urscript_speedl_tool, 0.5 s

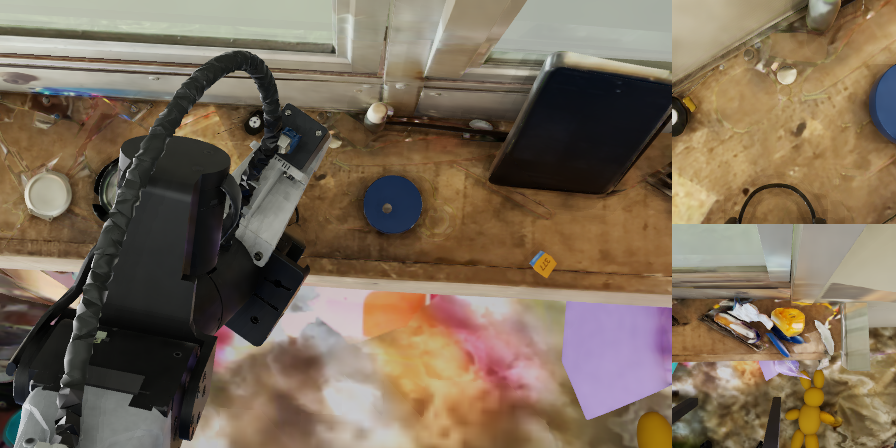R 382 407 8, 3 88 46, 100 1 -7, 93. L -41 712 84, 31 85 42, 82 -2 -57, 34. Camera 726, 1 99 11, 100 -1 0

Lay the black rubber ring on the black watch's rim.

speedl(in_tool([0.000, 0.000, 0.000, 0.00, 0.00, 0.00]), a=5) # right
rq_move(0) # right
speedl(in_tool([-0.001, -0.001, 0.000, 0.00, 0.00, 0.00]), a=5) # left
rq_move(170) # left
